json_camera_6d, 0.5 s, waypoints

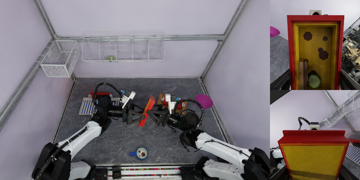R 69 93 654, -91 -41 1, 10 -20 98, 78. L 35 114 662, 99 7 -8, -9 20 -98, 83. Camera 894, 1 -64 -77
{"right": {"position": [0.069, 0.093, 0.654], "rotation": [0.402, -0.889, -0.220, 0.100, -0.196, 0.975], "gripper": 0.078}, "left": {"position": [0.035, 0.114, 0.662], "rotation": [0.054, -0.978, -0.202, -0.093, 0.197, -0.976], "gripper": 0.083}}

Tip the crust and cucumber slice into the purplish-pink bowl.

{"right": {"position": [0.069, 0.094, 0.656], "rotation": [0.388, -0.897, -0.211, 0.098, -0.188, 0.977], "gripper": 0.068}, "left": {"position": [0.035, 0.115, 0.662], "rotation": [0.054, -0.977, -0.205, -0.093, 0.200, -0.975], "gripper": 0.094}}
